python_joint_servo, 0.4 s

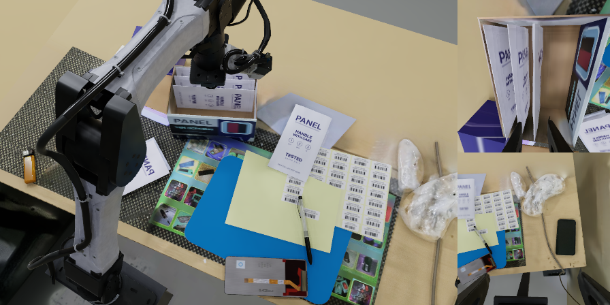R joints -13 77 99 -85 -6 -12, 273 -271 307, 47 1 -88, 2 -100 0, 92. L joints 1 122 115 -77 -3 65, 437 247 131, 11 6 -99, -89 -44 -13, 23. Camera 69 -6 780, 35 20 -92, 50 -87 0
right.servo_j([-0.224, 1.346, 1.731, -1.480, -0.107, -0.207])
right.gripper.move(0.092)
left.servo_j([0.014, 2.127, 2.006, -1.347, -0.044, 1.138])
left.gripper.move(0.023)

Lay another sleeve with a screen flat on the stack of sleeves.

left.servo_j([0.028, 2.184, 2.050, -1.366, 0.008, 1.168])
left.gripper.move(0.022)
